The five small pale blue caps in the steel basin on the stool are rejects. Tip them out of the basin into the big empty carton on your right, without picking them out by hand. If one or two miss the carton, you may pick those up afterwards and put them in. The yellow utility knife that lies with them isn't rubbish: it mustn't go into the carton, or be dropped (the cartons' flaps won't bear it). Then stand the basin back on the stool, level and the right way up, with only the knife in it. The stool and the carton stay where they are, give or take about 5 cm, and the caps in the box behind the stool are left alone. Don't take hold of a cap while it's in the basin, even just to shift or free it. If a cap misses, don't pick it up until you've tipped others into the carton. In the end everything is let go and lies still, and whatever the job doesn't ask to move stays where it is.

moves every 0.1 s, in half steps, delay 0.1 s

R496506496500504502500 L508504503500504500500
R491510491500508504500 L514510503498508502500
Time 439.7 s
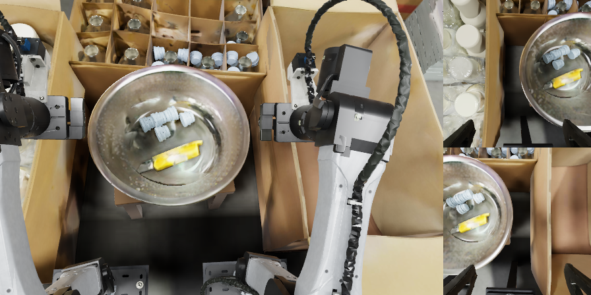C567 R546639319495590544600502507093 L442638313498589545600500505093

R482524477497518508494 L533522508496518502495
R472528466499526512494 L549532514494526504495
R463534455499536516489 L563540518494534506493
R461536453501542518492 L567544521493540508495
R470528466501538514500 L549534517495532508500
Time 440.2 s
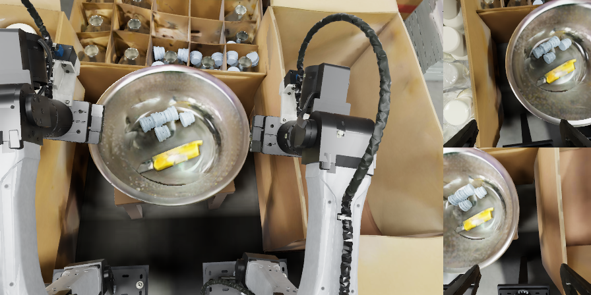C567 R540647311493591540599510494081 L453644315505591540599500488085

R472530468501540516493 L549534519495532508495
R472534468501544518493 L553538522495534510495
R476532472501538514500 L547534519495530508500
R474530468501542516493 L551538520493532508495
R472532468501546516493 L555540522493534508495
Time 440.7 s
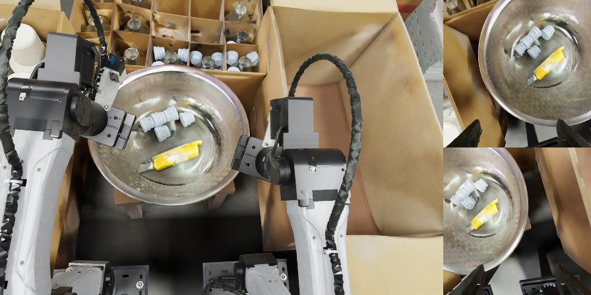C567 R533654303493592539595519474072 L464651318510593534594502467078

R476530472499540514500 L547534517493530508500
R476534468499544516493 L553540518493534508495
R474536468499548516493 L557542518493536508495
R480534471499540514500 L547536515494530506500
R483538479499544514495 L555542516493534508495
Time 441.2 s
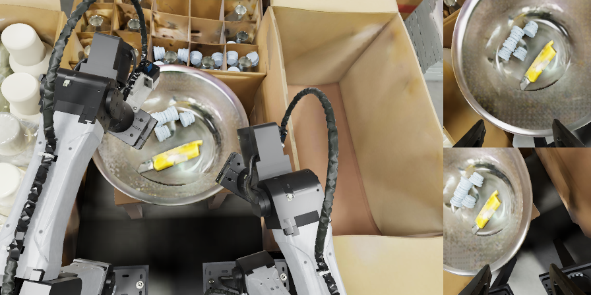C567 R525662295491593536586526456062 L475659321513595527585503447072

R485546489501548516495 L557544516491536507495
R486542493501540512500 L549536514494530506500
R490542505501538512500 L553542514492534505495
R495542518503538512500 L555542516494536504495
R497536518503530510500 L547532515496532504500
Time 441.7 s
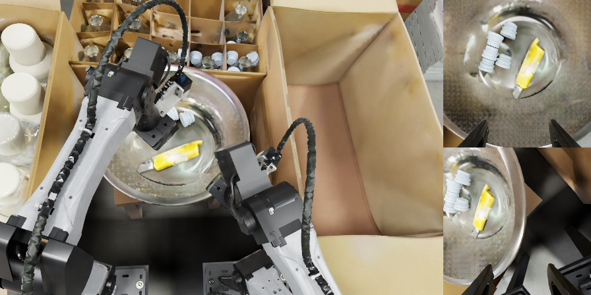C567 R522672293492593535572530437058 L485668323513597518573503431063

R497528518504522506500 L545544513496532502500
R497518520506518506500 L541552513498532502500
R499514516506514502500 L533546508498528500500
R503510510504508500500 L530566502494528502500
R504504506504506498500 L522574500492526499500
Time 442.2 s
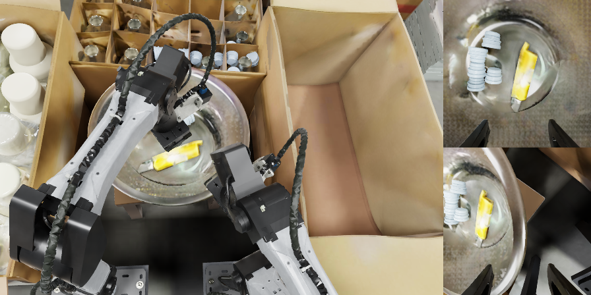C567 R521676295491593537564534431058 L492677326513598513559503420063

R506502504 L520576497492526499500
R506504502 L516556497494520500500
R506504500 L516544499496518498500
R506504500 L516536499498516498500
R508504501 L514540495496516498500
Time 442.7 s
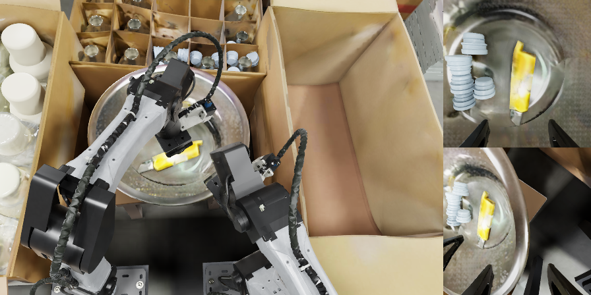C567 R521676295490592537563535430058 L493688326513599510551502414063

R508504501 L513540493494514500500
R508504501 L513534493494512500500
R508504501 L511528493494510498500
R508504501 L511526491494510498500
R508504501 L509528489492510499500
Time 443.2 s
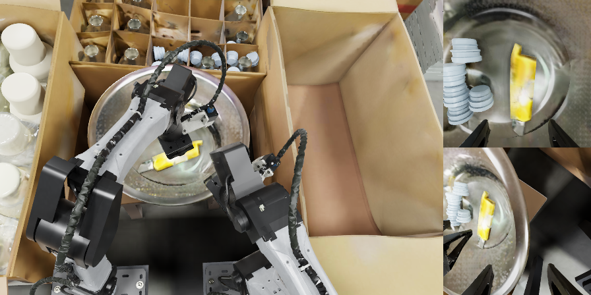C567 R521676295491592537563535430058 L494693326514599509546502411063

R506502500 L509528489492510499500
R504502500 L509526489492508499500
L507520486492506497500
L507514486494506498500
L507512486494504498500
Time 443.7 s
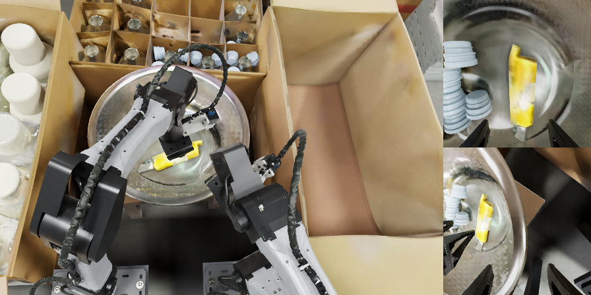C567 R522677296493592538563534430058 L495696327514599508544502410063

L505510486492504499500
L505508486492504499500
L505508486492504499500
L505508486492504497500
L505508486492504497500
L505506488494504500500
L503506488494502500500
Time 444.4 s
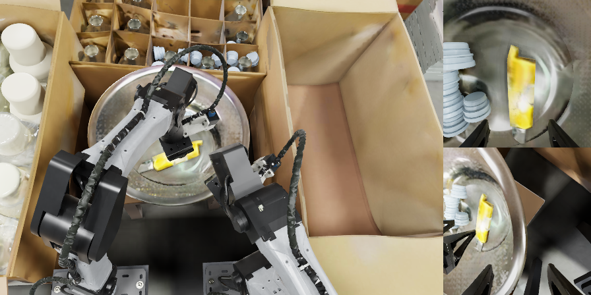C567 R522677296493592538563534430058 L495696326514599508543501410063

L503506488494502500500
L503506488494502500500
L501506488494502500500
L501506488494502500500
L503504490
L501506490
L501504492
L501504492
L501504492
L501504492
L501504492
L501504492
L500502494
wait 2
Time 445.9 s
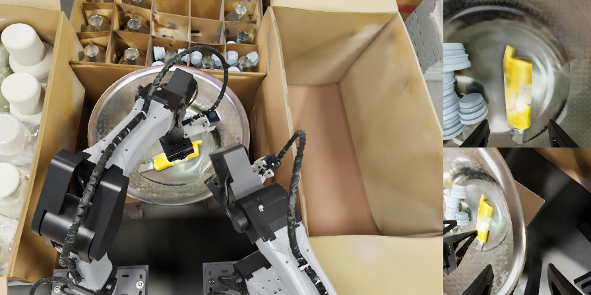C567 R522677296493592538563534430058 L495697325515599506542499409063

hold
R500506502 L500510498
R500512504 L498518498
R497528512 L494540496
R497540520 L490556495
R494550528 L492564499
R492548531 L493558508
R492542531 L499546514508498497500
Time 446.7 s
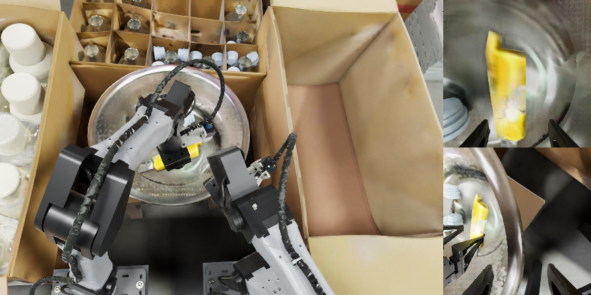C567 R522685297494593537563532429058 L494707321513599501541496409063

R492522526 L501526518508498497500
R492516524504496504500 L501516518508498497500
R492514522504496504500 L499512516508498497500
R495522518 L497514512506498498500
R493522514 L495516510
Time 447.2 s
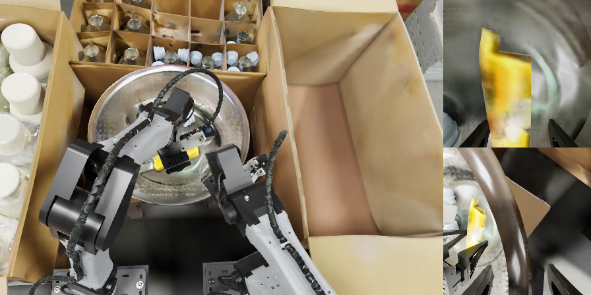C567 R521691300494592538563533429058 L494712322514599503541497409063

R491518513 L495514510
R491512509 L495512510
R493512510 L495510508
R493514510 L495510508
R495514508 L493508508
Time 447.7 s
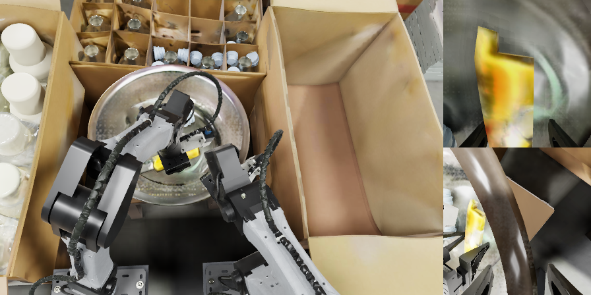C567 R521693302494592539563534430058 L494714322514599504541498409063

R496510504498496502460 L493506508502498500460
R496506504498498502460 L494506506502498500460
R496504502498498502462 L494506506502498500460
R496504500498498502481 L494506504500496500462
R494500506500496504490 L494506504500496500462
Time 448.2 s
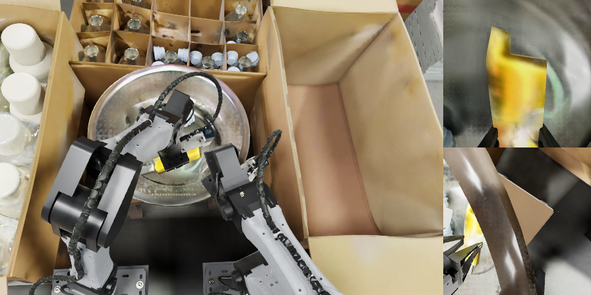C567 R521694302494593537562533429011 L495714323514599505541498409039

R494500506500496504490 L494506504500496500462
R494500506500496504490 L494506504
R492500505 L494506504
R494500506 L494506504
R494500506 L494506504
R492500505 L494506504
R492500505 L494506504
R494500506 L494506504
R492500505 L494506504
R492500505 L494506504
R492500505 L494506504
R494500506 L494496504
R492500505 L494486504
R492494505 L494456504
R491488507502496504490 L494426506
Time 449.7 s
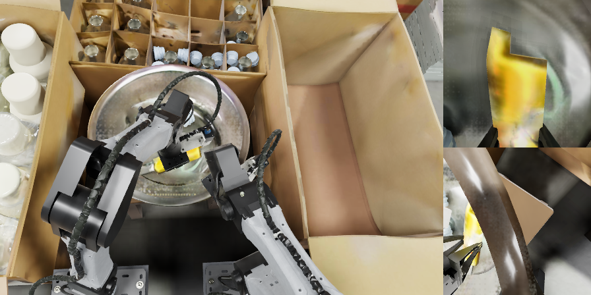C567 R521694302494593537563533429010 L494714323515599504541497409039

R491488507 L495428508
R491476509504496504490 L497406512510500499490
R491464511504496506491 L495390508512500499490
R491454513506496506491 L491376507514500499490
R497430518507498509491 L487352511518500499490
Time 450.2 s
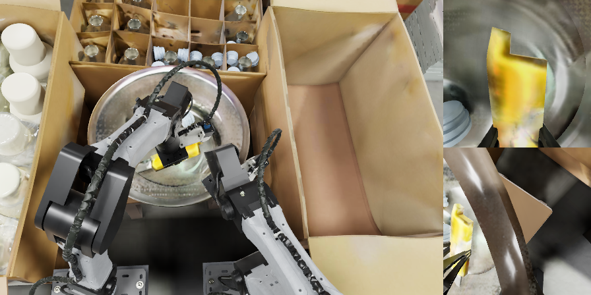C567 R522694301495593536564531429010 L493703323515599504542497409039

R502410524511498511491 L479338507520500501490
R504404528515500513491 L474344500520502503490
R502406532519498513491 L472358496518502505490
R497408540523498516491 L471374490516502505490
R485416545527496518491 L477408488512502505490
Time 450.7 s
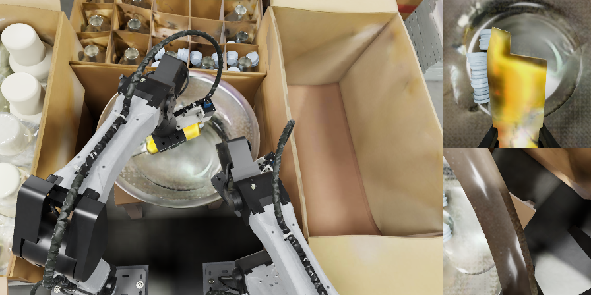C567 R528688298499596528564522426010 L491679325516598512543505410039

R478420551531496520491 L471408490514502505490
R476424552533496520491 L465398491516502505490
R476424552533496520491 L462390497520502503490
R474426556533498520491 L444392496522502502490
R470428558535498520491 L429406489520504503490
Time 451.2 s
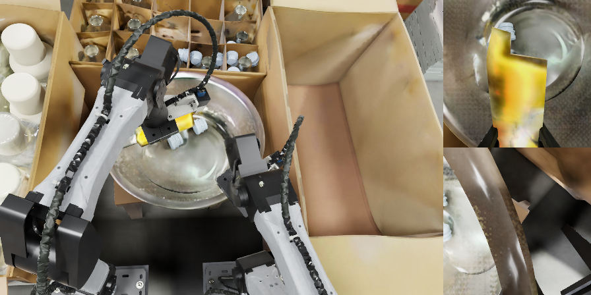C567 R530685298500596526565520427010 L485667326515597517543509410039

R468430558535498520491 L429424485518504503490
R468432556535498520491 L427436485516506503490
R468432556535498520491 L425446487518508501490
R470432558535500520491 L417450488518508501490
R470432558535500520491 L445456488516508501490
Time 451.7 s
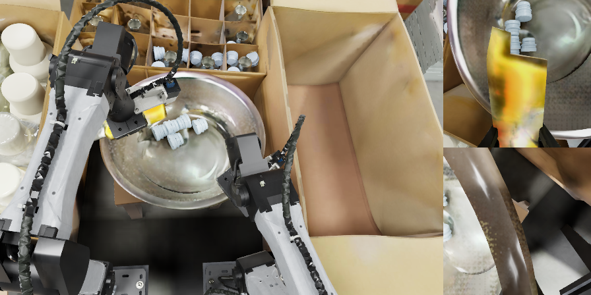C567 R530685297500596526565520427010 L468660325513597522546514412039

R470432558535500520491 L449462484514512501490
R468432558535500520491 L445466484512512499490
R468432558535500520491 L429466483514510499490
R470434558535500520491 L447466484514508499490
R470434560535500520491 L453464485514512501490
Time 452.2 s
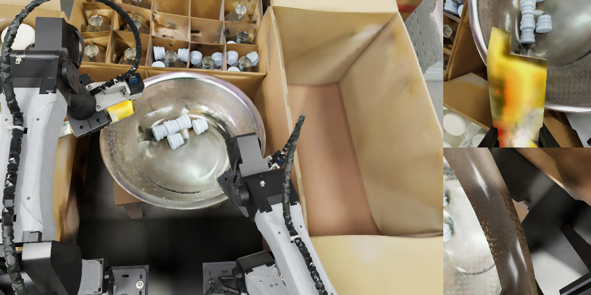C567 R530685297500596526565520427010 L452659325512596526547517413039

R470434558535500520491 L449464484514512499490
R470434558535500520491 L433464485514510499490
R470434558535500520491 L449464488514508501490
R470434558535500520491 L454462493516512501490
R468434558535500520491 L448462496516514501490
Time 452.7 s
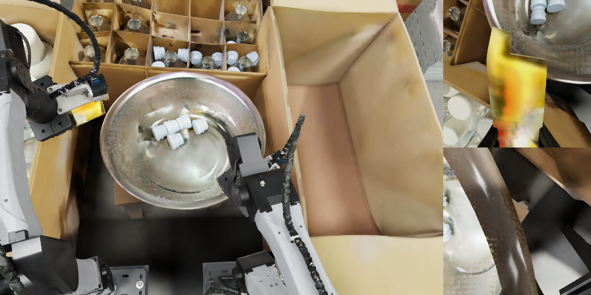C567 R530685297500596526565520427010 L440658322513595528546520413039

R468434558535500520491 L438460498516512501490
R470438556533500520491 L448466500514510501490
R474448552531500518491 L466468500512512501490
R474452550529500518491 L474468500512512501490
R474452550529500516491 L474466498512508501490
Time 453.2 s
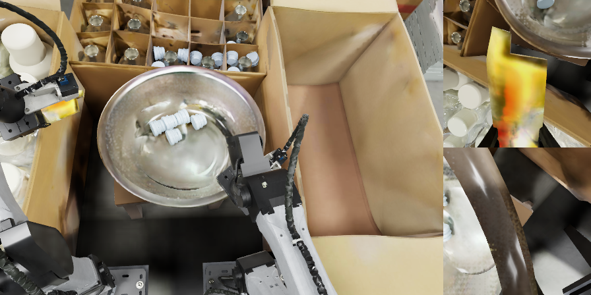C567 R529682298498596529565523428010 L427656322514594532545523414039

R474452550529500516491 L476468498510508501490
R474452550529500516491 L484468499510508501490
R476452550529500516491 L490470501510508501490
R476452550529500516491 L492472499510506501490
R477454548527500516491 L494470500508506501490
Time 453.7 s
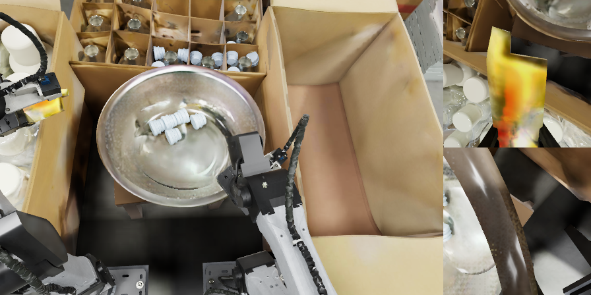C567 R529682299497595530565525428010 L421655322514593534544525414039

R477458546525500514491 L492470499508504501490
R479460547525500514491 L492470499508504501490
R481462545523500514491 L498472498508504501490
R481462545523500514491 L504472500508504501490
R481462545523500514491 L508472501508504501490
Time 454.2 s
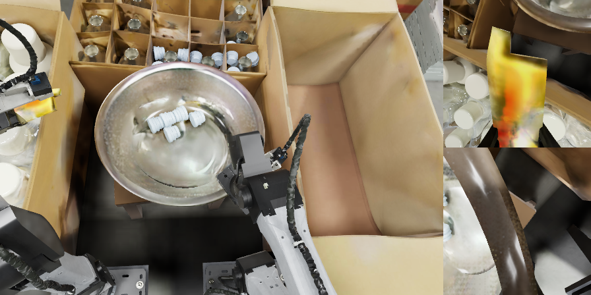C567 R528681299496595531564526428010 L419655322514593534544525414039

R481462545525500512491 L510472501508504501490
R479462545525500512491 L510472501508504501490
R479464545523500512491 L508472501508504501490
R481464545523500512491 L508472501508504501490
R483464545523502512491 L508472501508504503490
R481462545523500512491 L508472501508502503490
R481464545523500512491 L508472501508502501490
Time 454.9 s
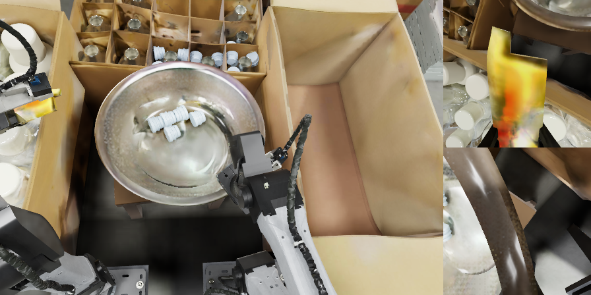C567 R528681299496595531564526428010 L419655322515593535543525413039

R481464545523500512491 L508472501508502501490
R481464545523500512491 L508472501508504503490
R481464545523500512491 L508474501508504503490
R481464545523500512491 L508472501508502503490
R481466543523500512491 L508472501508502503490
R483472537519500509491 L508472501506502500490
R488480527516500507491 L508474501506502500490
R493488518510502505491 L508472501508502503490
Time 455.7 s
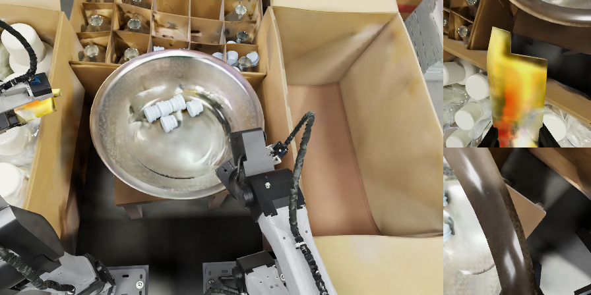C567 R527678303492593537564533430010 L419655322515593535543526413039

R495490514508502505491 L508474501508502503490
R495490514508502505491 L508474501508502503490
R495490514508502505491 L510474499506502500490
R495490514508502505491 L510474499506502500490
R495490514508502503491 L510474499506502500490
R495490514508502503491 L508474501508502503490
R495490514508502503491 L508474501508504503490
R503482514508504503491 L508474501508502503490
R509474513508504503491 L510474499506502500490
R521450512508506501491 L510474499506502500490
R534434506506506498491 L510474499506504500490
R550410498502508496491 L508474501508502503490
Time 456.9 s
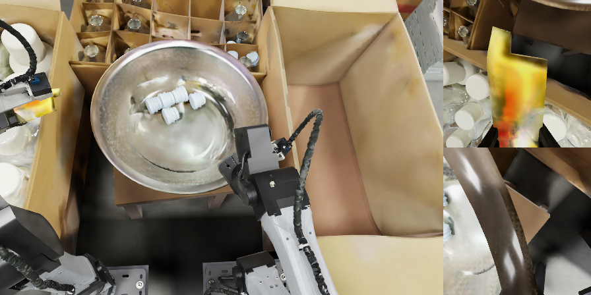C567 R529671305493591541561536429010 L419655322515593535543525413039

R561398492498506496491 L508474501508502503490
R569398485494506494491 L508474501508502503490
R571406483488504493491 L510474499506502500490
R580430480484502493491 L510474499506502500490
R586446478480500493491 L508474501508502503490
